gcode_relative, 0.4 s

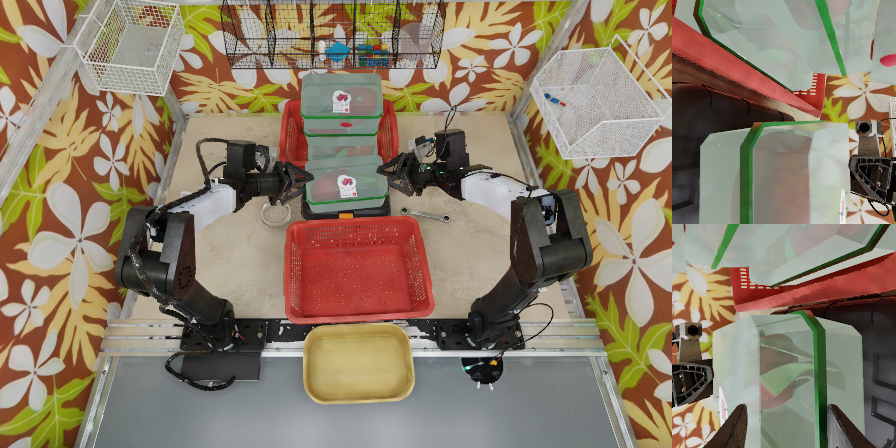R 373 -93 149, 35 81 -47, -5 -49 -87, 49. L 352 113 148, 36 -81 -46, 10 -46 88, 48. Camera -185 27 887, 49 1 -87, 0 -100 -1

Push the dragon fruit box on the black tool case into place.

T1 G91 G1 X0.0 Y-0.2 Z-10.4 A0.3 B-0.2 C0.2 S44.0
T2 G91 G1 X-0.3 Y-0.2 Z-10.5 A-0.1 B-0.3 C0.0 S44.0
